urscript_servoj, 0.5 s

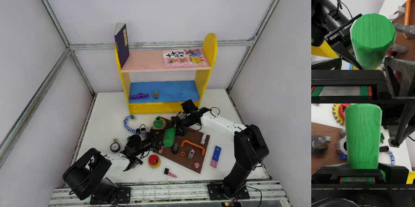R joints 28 101 73 -38 -40 58, 302 -25 130, -1 71 -70, 38 65 66, 54. L joints -38 86 19 60 22 -104, 257 20 156, 50 -86 -11, -29 -5 -96, 68. Camera -118 62 877, 65 -1 -76, -3 -100 -2
servoj([0.4902, 1.7616, 1.2727, -0.6568, -0.6913, 1.0165]) # right
rq_move(106) # right
servoj([-0.6662, 1.4934, 0.3281, 1.0426, 0.3794, -1.8156]) # left
rq_move(69) # left

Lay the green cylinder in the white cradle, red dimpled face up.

servoj([0.4753, 1.7394, 1.4851, -0.9988, -0.4730, 0.4775]) # right
rq_move(143) # right
servoj([-0.4892, 0.7388, 0.3679, 0.0922, 0.3215, -1.2892]) # left
rq_move(68) # left
